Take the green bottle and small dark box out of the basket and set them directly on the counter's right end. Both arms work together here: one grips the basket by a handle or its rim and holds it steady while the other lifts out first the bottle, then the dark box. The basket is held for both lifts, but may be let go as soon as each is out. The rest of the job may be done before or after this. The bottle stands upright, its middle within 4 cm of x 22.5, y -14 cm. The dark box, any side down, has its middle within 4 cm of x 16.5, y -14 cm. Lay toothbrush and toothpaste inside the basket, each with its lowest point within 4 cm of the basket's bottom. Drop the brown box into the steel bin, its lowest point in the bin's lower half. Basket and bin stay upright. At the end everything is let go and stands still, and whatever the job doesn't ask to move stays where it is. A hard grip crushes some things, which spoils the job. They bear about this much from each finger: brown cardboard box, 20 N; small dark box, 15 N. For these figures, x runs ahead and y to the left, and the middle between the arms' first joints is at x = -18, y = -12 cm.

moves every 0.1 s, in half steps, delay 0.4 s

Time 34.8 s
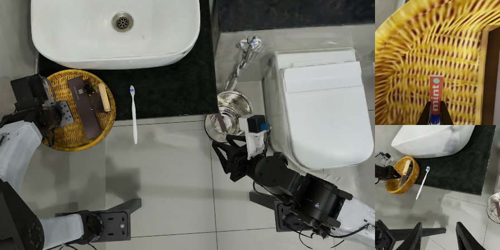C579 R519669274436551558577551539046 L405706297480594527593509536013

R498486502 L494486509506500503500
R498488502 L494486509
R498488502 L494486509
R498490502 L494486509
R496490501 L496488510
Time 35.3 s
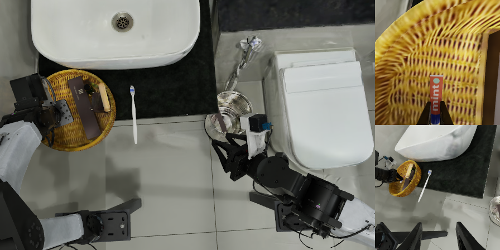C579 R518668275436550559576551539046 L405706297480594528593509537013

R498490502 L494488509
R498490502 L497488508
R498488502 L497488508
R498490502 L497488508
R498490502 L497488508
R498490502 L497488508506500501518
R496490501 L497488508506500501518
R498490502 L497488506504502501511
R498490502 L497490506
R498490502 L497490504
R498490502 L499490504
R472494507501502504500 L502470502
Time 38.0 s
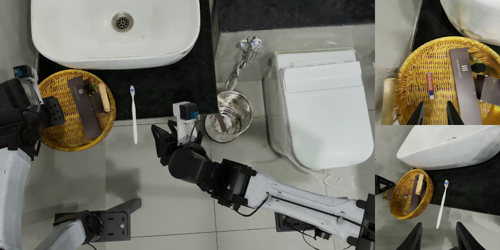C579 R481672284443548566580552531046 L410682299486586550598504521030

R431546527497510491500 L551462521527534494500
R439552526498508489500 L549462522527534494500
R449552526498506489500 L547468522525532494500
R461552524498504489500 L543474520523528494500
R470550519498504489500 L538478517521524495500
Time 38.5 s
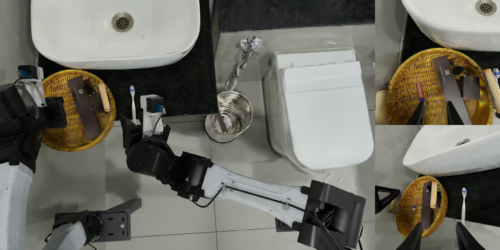C579 R462672290445545571579555527046 L416676301497578563600500505030

R479548519498504489500 L534478514519522495500
R487544516498504489500 L528478513515520496500
R498540512498504489500 L526488515517520497500
R505538507498504489500 L526496515517520497500
R507536505498502489500 L526502516519522495500
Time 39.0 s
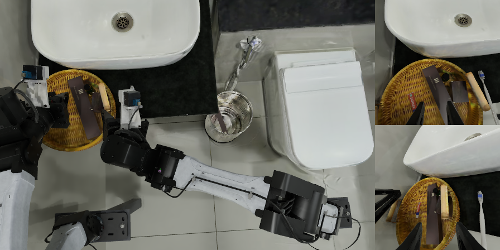C579 R450675294446545572580555525046 L421673303506571571600499492030

R507536505498502489500 L524500516519522495500
R507536505497502491500 L521500520521520495500
R507534505497502491500 L519500519519520495500
R507534505497502491500 L517500517515516496500
R507534505497502491500 L514496513511512496500
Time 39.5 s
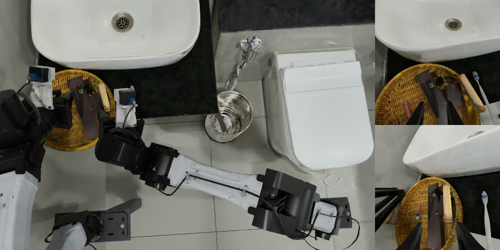C579 R448676294447545572580555525046 L424673304513566574599499484030

R507534505497502491500 L512494510509510497500
R507534505497502491500 L513496506507508497500
R507532505497502491500 L511498504505508497500
R505524505499502494500 L511500504503508496500
R503512505 L511500504503508496500
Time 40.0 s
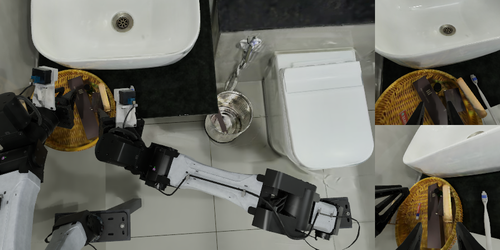C579 R448677294447545571580554525046 L425674306518561577597499478030

R502502502 L511500504503506496500
L511500504503506494500
L511500504503506494500
L511500504503506494500
L510500504503506494500
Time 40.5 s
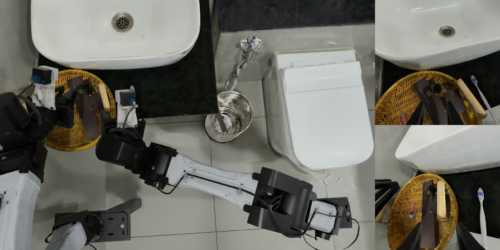C579 R449681295449548571582552524046 L425674306519560578597500477030

L510500504503506494500
L508500503503504496500
L508502501
L508502501
L508502501
L508500501
L508500501
L506500501
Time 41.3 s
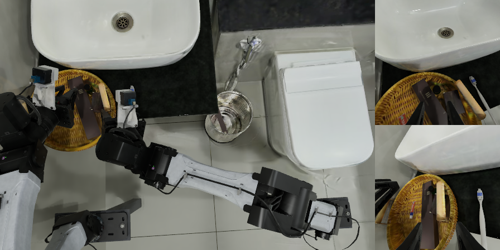C579 R449681295449548572582552524046 L426673307520559578597500476030

L508500501
L508500501
L508500503
L508500503
L506500501
R492514509 L508500501501504496508
R485526516 L508500501501504496508
R480532521500498500500 L508502501501504496505
R481528517 L506500501
R480516511 L506502501
R477504506501494504500 L506502501
R475500504501494504500 L506502501
R477502502502494502500 L506502503
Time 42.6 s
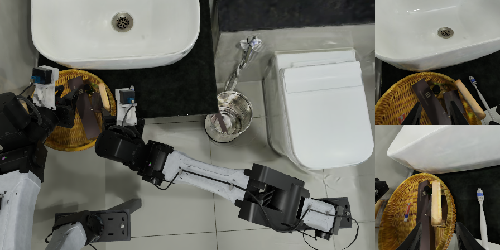C579 R448686297451549572583550523046 L426674307520559578597500476038

R479506503502494502500 L506502503
R481508503500494502500 L506502503
R486506502500494500500 L504498501
R488500500500494500500 L504498503
R490496498502494500500 L504498503
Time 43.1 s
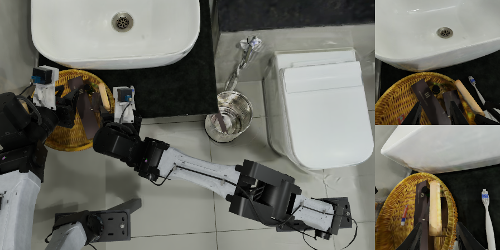C579 R445689299451548572583551522046 L426674307521559578597499475038

R490494496502494500500 L504498501
R492496497502494500500 L504498503
R492496497500494500500 L504498503
R492496497500494500500 L504498503
R492498497500494500500 L504498501
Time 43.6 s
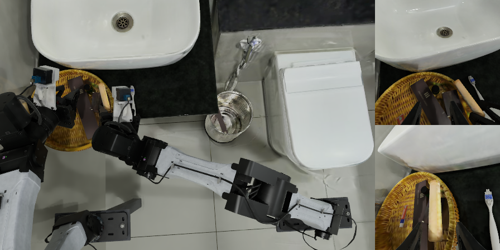C579 R444690300450548572583552522046 L426674307521559578597499475038

R492498497 L504498501
R492498497
R492496497
R492496497
R494498497
R494498497
R496498497
R496498497
R496498497
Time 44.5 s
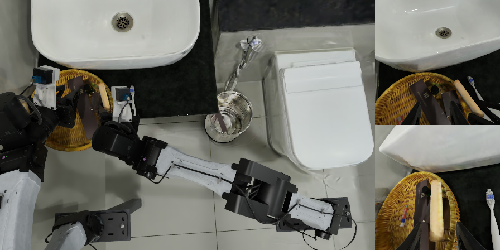C579 R444690300450548572582552523046 L427674307522559578597498474038

R496498497
R496498497
R496498499
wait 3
R500498500500500500495 L499524506498500502500
R500498500500500500495 L502546512
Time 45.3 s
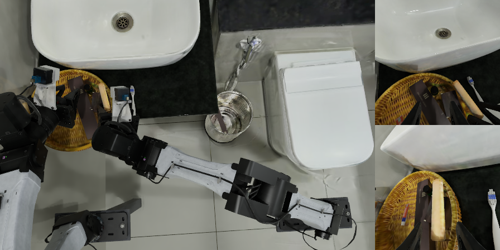C579 R443690300449548571582552524046 L427674307522558578597498474038

R500498500500500500494 L503572521493500503500
R500498500500500500494 L502580525493500503500
R500498500500500500494 L499566528497500506500
R500498500500500500494 L503550533503500507500
R500498500500500500494 L504534535507498507500
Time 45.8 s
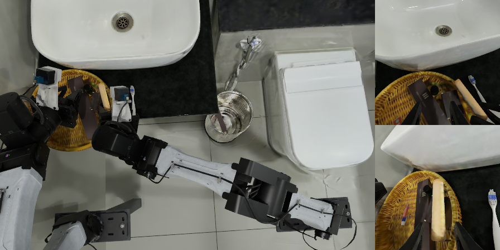C579 R443690300448548571582551525040 L427679307523560577597497474038

R500498500500500500494 L505526533507498507500
R500498500500500500494 L501518529505498505500
R500498500500500500494 L500514524505498505500
R500498500500500500494 L500512522503498505500
R500498500500500500494 L503512521
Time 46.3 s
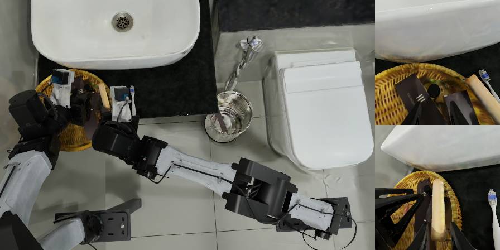C579 R443690300448548571582551525029 L428693311523564573596496473038

R500498500500500500494 L503514519
R500498500500500500494 L503512519
R500500500500500500494 L503510519
R500500500500500500495 L503508517
R500500500500500500495 L502506514
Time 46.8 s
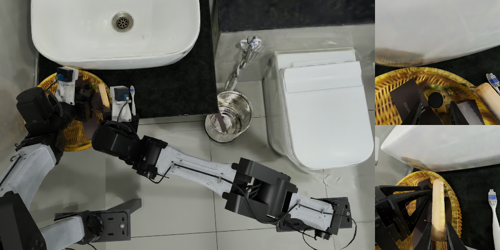C579 R443690300448548571582552525018 L428697314522563574596497473038

R500500500500500500507 L503504509
L501504506
L501506504
L501506504
L501506504
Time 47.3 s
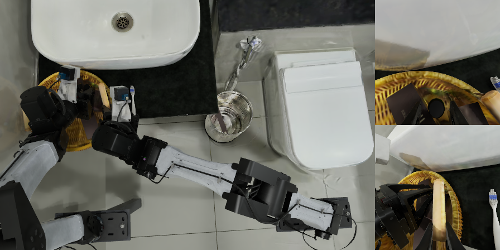C579 R443690300448548571582552525017 L428699316522562575596498473038

L501506504
L501506504
L502504502
L502504502
L500504500
L500504500
L500504498
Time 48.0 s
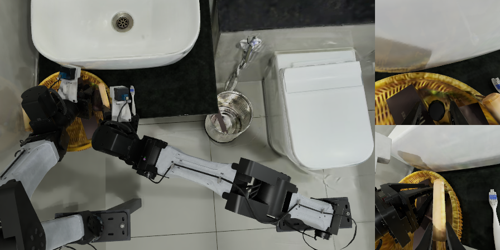C579 R443690300448548571582552525017 L428699317521562576597499474038

L500504498
L500504498
L500504498
L500504498
L500504498
L500504498
L500504498
L500504498
hold
L500504498
hold
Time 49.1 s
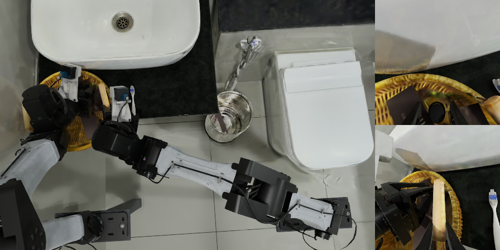C579 R443690300448548571582552525017 L428699317521562575597499474038

hold
L500502498500500500495
L500502498500500500495
L501502496500500500494
L498502498500500500494
L498502498500500500494
L498502498500500500494
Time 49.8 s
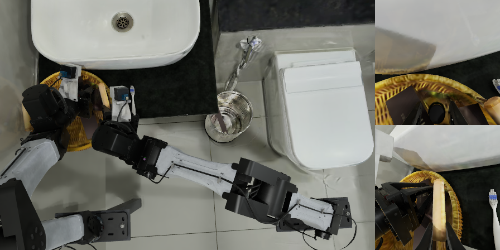C579 R443690300448548571582552525017 L428699317521563575597499474034

L498502498500500500494
L498502498500498500494
L498502498500500500494
L498502498500500500494
L498502498500500500494
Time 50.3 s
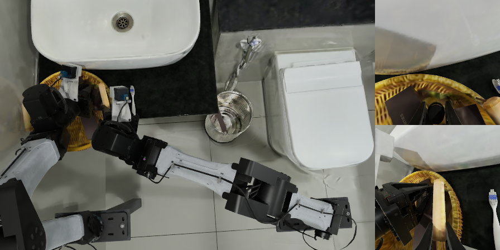C579 R443690300448548571582552525017 L428699317521563575597499474025

L498502498500500500495
L498502498500500500495
L500502498500500500507
hold
hold
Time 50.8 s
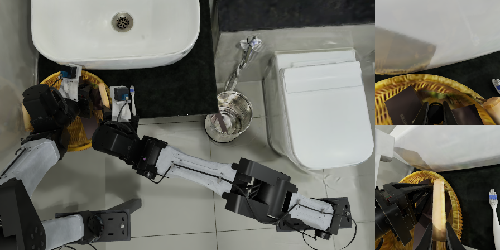C579 R443690300448548571582552525017 L428699317521563575597499474020

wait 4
L500484498504500501500
L498466500510500502500
L498438502518500503500
L497410504526500504500
L499378508529500507500
L497360508531500507500
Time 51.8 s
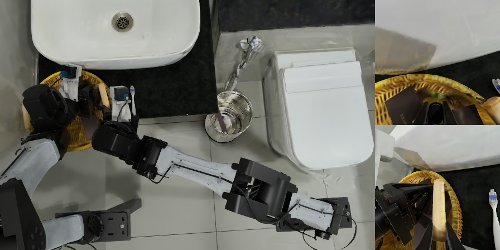C579 R443690300448548571582552525017 L428699317521563575597499474019

L498350500524500504500
L496342497516500503500
L496378499512500502500
L496424497508500501500
L497470493
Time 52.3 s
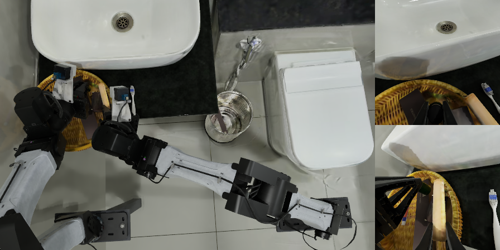C579 R443690300448548571582552525017 L429686315520556581597503474019

L498480498
L497470504508502501500
L495464507510502502500
L495462507512502502500
L496462510512502502500
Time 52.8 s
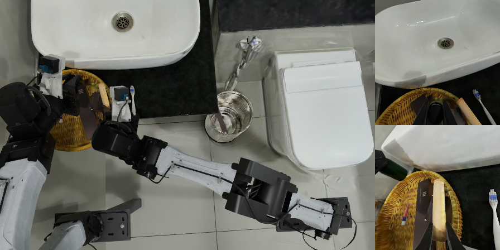C579 R443690300448548571582552525017 L429673315519554582597504474019

L498460510514502502500
L498460510514502502500
L498460510514502502500
L498460510514502502500
L498460510514502502500
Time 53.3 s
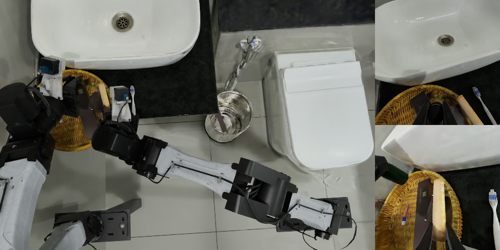C579 R443690300448548571582552525017 L428673314519555581597504475019

L498460510514502502500
L498462510512502502500
L500464510512502502500
L500474510508502501500
L501484506
L501488506
L499490504
L499490504
L499492504
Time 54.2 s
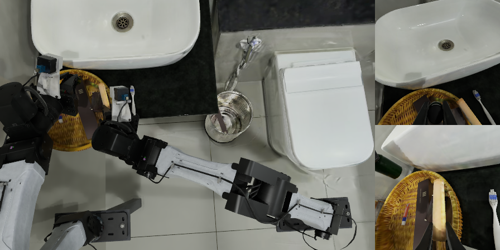C579 R443690300448548571582552525017 L428670315519553583597505474019

L499492504
L501492504
L499492504
R500500500500500500529 L499492504
R500500500500500500529 L499492504
R500500500500500500517 L499492504
L501492504
L501492504
L499494504
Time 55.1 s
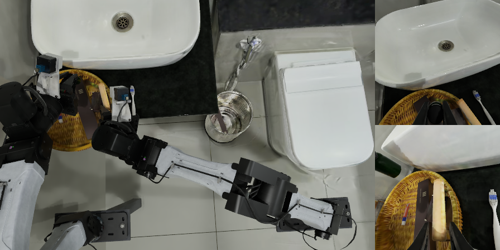C579 R443690300448548571582552525037 L428670315519552583596506474019

R500486500502500502500 L500494502
R500474498503500505500 L502496502
R498452498505500509500 L500496502
R499430496504500513500 L500496502
R499408494505500517500 L502496502
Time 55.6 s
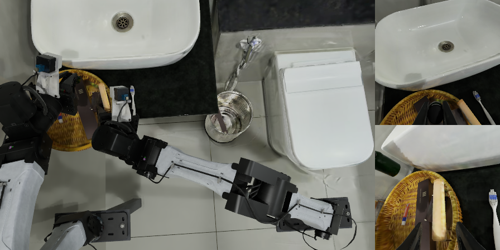C579 R443690300448548571582552525045 L428669315519552583596506474019

R499388494507500519500 L500496502
R515376480507502519500 L500496502
R534378467506502515500 L500496502
R536408470504502511500 L500496502
R547426461503500507500 L522496504
R560444457 L543496507500504500500
R564456460 L547496508
R569452465501498504500 L563496509498502500500
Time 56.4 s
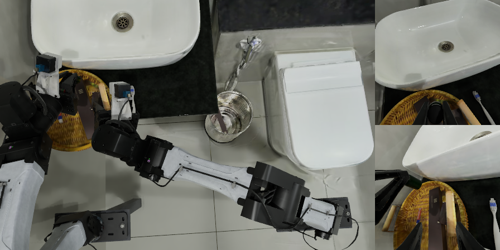C579 R445676299445543572578556526045 L428669315519552583596506474019

R574454468501496506500 L569498510496500499500
R585466468501494506500 L577498511496500499500
R584468470501492506500 L579502511494498499500
R582468471501490506500 L575510511492496499500
R579468475501490506500 L575518511490496498500
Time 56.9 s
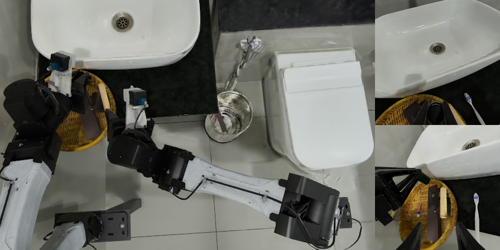C579 R458671292446545571580554527045 L439669316524552582595506468019

R581470477503490507500 L575524511488496500500
R581472475503490507500 L575528513488496500500
R582478473501490504500 L575526513490496500500
R582478473501490504500 L573532510490496500500
R584480474501490504500 L575534511490496500500
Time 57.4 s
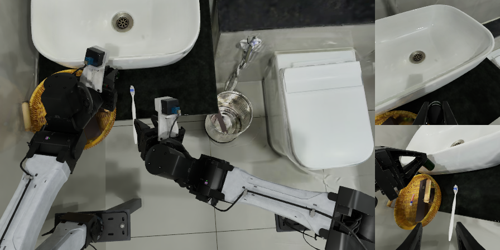C579 R474670286443546568579553530045 L456667317530553580592506462019

R584486472502488502500 L575534513492496501500
R584490472500488500500 L577534515494498501500
R584494472500488498500 L577536515494498501500
R586500470499488496500 L575538515494498501500
R589508468499488496500 L577540513494498501500
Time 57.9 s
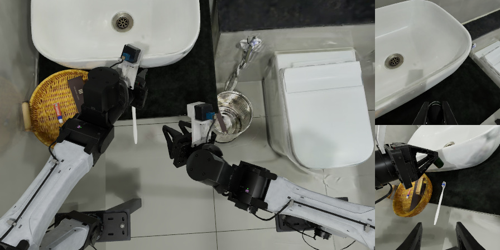C579 R491668282440546566578554533045 L474671319534557575590503457019

R589512466497488493500 L577542513494498499500
R589516466497488493500 L577544513494498499500
R560516472497488493500 L575550513494500501500
R532518479495490493500 L573554512494500501500
R509522483495492491500 L567554509
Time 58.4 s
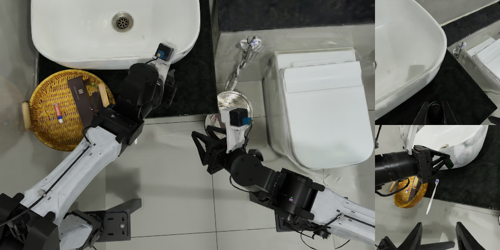C579 R509665278437545563576554537045 L491676320537560571588502452019

R504522487495494493500 L553564509496498501500
R504516490497496495500 L539568509
R503512492 L527568511
R503510492 L517552509
R503508492 L513542508
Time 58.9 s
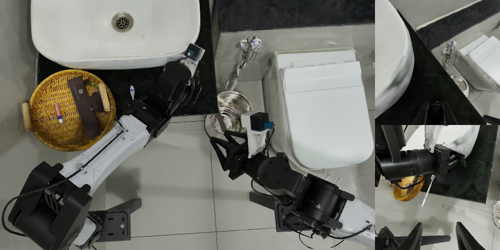C579 R517665276436547561575553539045 L507685322541562567585500448019

R503508494 L509536508
R503508494 L507538505
R503508494 L504542503
R503508494 L502544500
R503508494 L500544498
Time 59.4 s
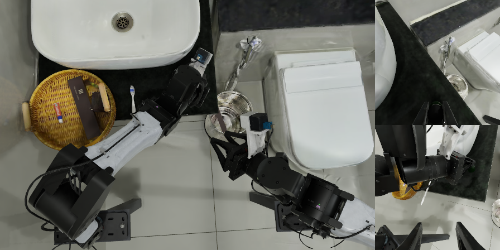C579 R517666275436547560575553539045 L510693324541563566585499448019

R503508494 L501546496497496504500
R503508494 L499548496497496504500
R503506494 L497546493495496505500
R503504496 L495542491495496505500
L494538489495496505500
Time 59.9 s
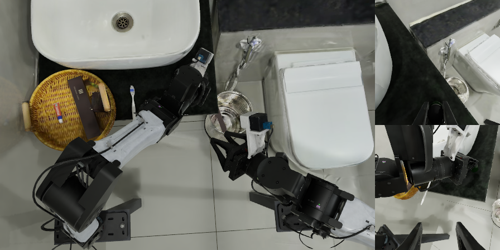C579 R517666275436547560575552540045 L512696326542561567585499448019

L496536489495496505500
L494538489495496505500
R500496498 L494538489495496505500
R500496498 L494538489495496505500
L494540489493496507500
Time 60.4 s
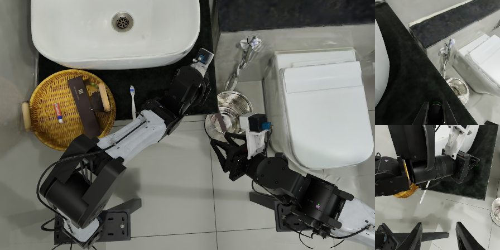C579 R518667275436549559576552540045 L512697326542561567585499448019

L492540487493496507500
L492542487493496507500
L492542487493496507500
L492542487493496507500
L492542487493496507500
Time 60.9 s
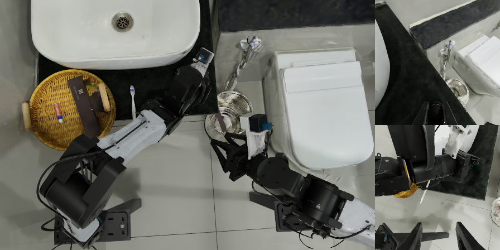C579 R518667275435548559575552540045 L512697327543560568585499448019

L492542487493496507500
L494536487493496507500
L494526489495496505500
L497512493
L495512495
L495512495
L495512493
L495512495
